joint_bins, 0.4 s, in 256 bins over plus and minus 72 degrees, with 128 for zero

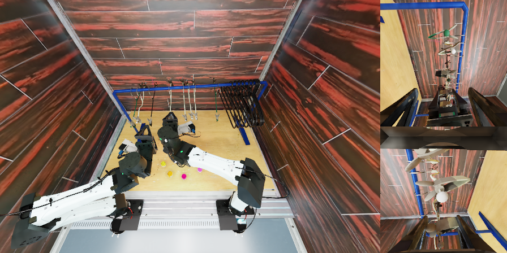R joints 59 97 79 15 57 92, 363 31 351, 100 5 -4, -4 -2 -100, 54. L joints -60 60 43 22 -65 -84, 274 133 342, 100 8 3, -3 -3 100, 90. Camera -47 -63 796, 62 0 -79, -1 -100 0

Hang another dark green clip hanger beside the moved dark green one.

128 128 128 128 128 128 117 128 128 128 128 128 128 252
